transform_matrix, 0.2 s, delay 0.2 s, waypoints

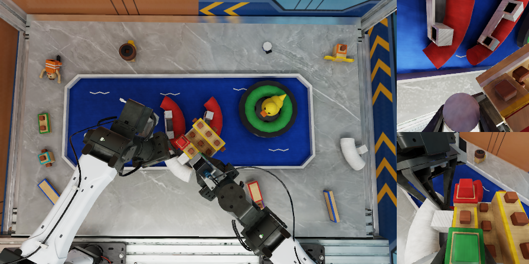R 292 -21 157, 62 57 -53, 70 -71 6, 31. L 309 68 131, -12 -51 -85, 29 -84 46, 40. Camera 301 -10 860, 10 -1 -100, 1 -100 1
right matrix: 0.344 0.702 0.623 0.292 0.413 -0.709 0.571 -0.021 0.843 0.061 -0.534 0.157; gripper: 0.031
left matrix: 0.948 0.295 -0.120 0.309 0.196 -0.838 -0.509 0.068 -0.251 0.459 -0.852 0.131; gripper: 0.040

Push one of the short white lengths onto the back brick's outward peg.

right matrix: 0.333 0.720 0.609 0.288 0.407 -0.692 0.596 -0.015 0.850 0.050 -0.524 0.160; gripper: 0.000
left matrix: 0.958 0.274 -0.081 0.322 0.198 -0.842 -0.503 0.062 -0.205 0.466 -0.861 0.136; gripper: 0.000
